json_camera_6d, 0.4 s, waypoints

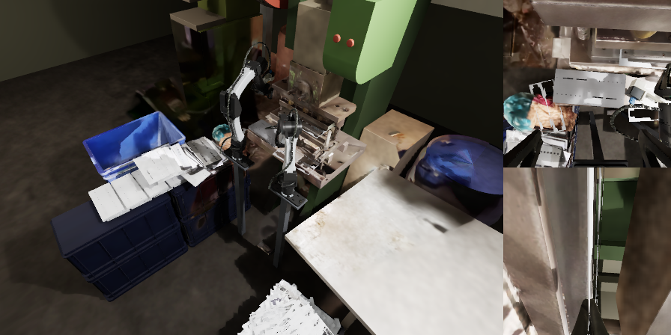R 304 -248 1694, 76 -38 53, 7 -75 -65, 2. L 78 -436 1627, 34 38 86, 71 49 -50, 93. Camera 1170, 0 -70 -71
{"right": {"position": [0.304, -0.248, 1.694], "rotation": [-0.649, -0.534, 0.542, 0.075, -0.754, -0.653], "gripper": 0.002}, "left": {"position": [0.078, -0.436, 1.627], "rotation": [0.615, -0.781, 0.105, 0.712, 0.494, -0.499], "gripper": 0.093}}

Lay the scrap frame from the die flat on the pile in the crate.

{"right": {"position": [0.292, -0.259, 1.665], "rotation": [-0.650, -0.530, 0.545, 0.073, -0.757, -0.649], "gripper": 0.000}, "left": {"position": [0.078, -0.436, 1.626], "rotation": [0.615, -0.781, 0.105, 0.712, 0.494, -0.499], "gripper": 0.093}}
